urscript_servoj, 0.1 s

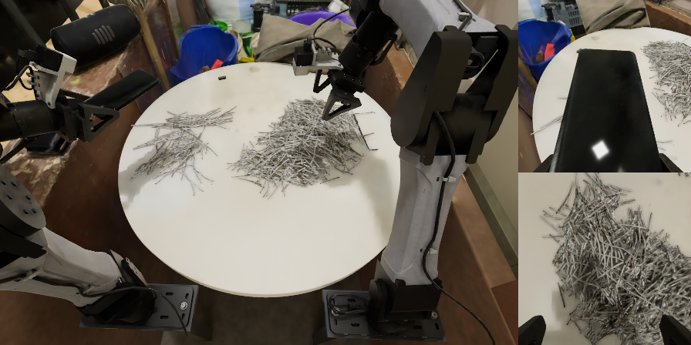R joints 4 122 124 -92 -24 -93, 400 -130 191, -4 42 -91, 99 10 0, 91. L joints 42 83 64 -44 62 59, 326 329 228, 74 -52 -43, -56 -83 3, 73. Camera -79 -12 578, 58 3 -81, 4 -100 -2
servoj([0.0690, 2.1359, 2.1696, -1.6040, -0.4247, -1.6155]) # right
rq_move(3) # right
servoj([0.7346, 1.4510, 1.1119, -0.7625, 1.0876, 1.0256]) # left
rq_move(52) # left

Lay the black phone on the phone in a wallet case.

servoj([0.0691, 2.1332, 2.1652, -1.6127, -0.4247, -1.6125]) # right
rq_move(0) # right
servoj([0.8270, 1.4138, 1.0657, -0.6476, 1.0311, 0.9159]) # left
rq_move(88) # left
